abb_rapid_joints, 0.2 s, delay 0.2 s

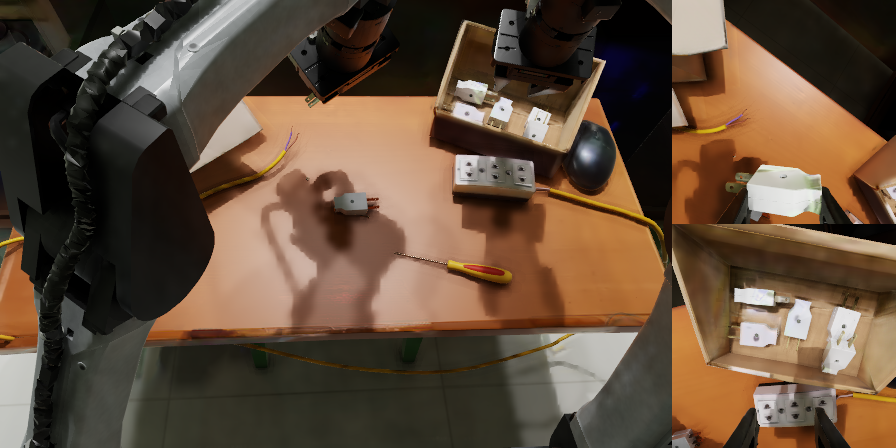R joints -1 113 100 -62 2 14, 438 -241 132, 26 -4 -97, -26 -97 -3, 38. L joints -35 130 128 -72 -18 -68, 439 -16 147, 39 10 -91, 55 -82 14, 45. Camera 28 3 564, 46 -3 -89, -4 -100 1
T_ROB_R: MoveAbsJ [-0.6,113.1,100.3,-62.3,2.0,14.3], vmax, fine, tool0;
T_ROB_R: g_MoveTo 37.8;
T_ROB_L: MoveAbsJ [-34.9,130.2,128.4,-72.5,-17.9,-68.2], vmax, fine, tool0;
T_ROB_L: g_MoveTo 44.6;

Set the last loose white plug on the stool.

T_ROB_R: g_MoveTo 37.1;
T_ROB_L: MoveAbsJ [-36.5,144.2,137.0,-73.9,-17.6,-70.9], vmax, fine, tool0;
T_ROB_L: g_MoveTo 0.0;
